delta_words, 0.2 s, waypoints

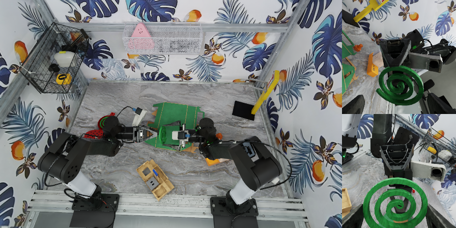R -33 709 368, -100 2 4, 3 -48 88, 81. L -75 707 375, 100 -1 -4, -3 -84 -53, 86. Camera 903, -1 83 56, 100 1 0

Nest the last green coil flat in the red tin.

R up 23 near 14 ccw 1 tipleft 3 open 1 L left 3 up 25 near 20 tipaway 2 cw 2 tipright 2 open 1
